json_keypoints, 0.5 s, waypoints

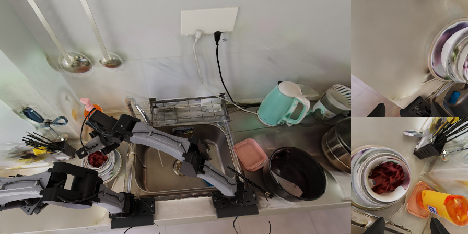R 221 334 235, 17 64 -75, 69 46 56, 54. L 53 507 178, 28 -11 -95, 76 -59 29, 55. Camera -141 26 902, 57 -3 -82, -9 -100 -3
{"right": {"points": [200.2, 256.4, 324.9, 195.2, 316.5, 214.7, 246.7, 350.6, 256.1]}, "left": {"points": [19.5, 520.0, 292.4, 81.0, 484.8, 188.6, 24.5, 528.6, 167.1]}}

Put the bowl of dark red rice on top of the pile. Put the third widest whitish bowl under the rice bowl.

{"right": {"points": [203.9, 250.9, 323.5, 195.1, 308.7, 212.0, 249.7, 343.3, 251.3]}, "left": {"points": [19.4, 519.7, 292.5, 81.2, 484.6, 188.8, 24.1, 528.5, 167.2]}}
